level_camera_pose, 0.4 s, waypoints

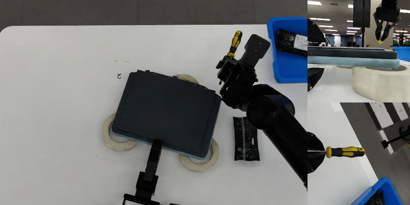R 227 1038 498, 6 74 67, 90 26 -36, 5. L 12 1101 259, 26 6 97, -2 100 -5, 48. Camera 1154, 0 94 33, 100 0 0
R557759374506574567590526464005 L503775315526506597498600495048

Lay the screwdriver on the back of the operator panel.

R546758365499575566593525473000 L498769305525505597498600495048
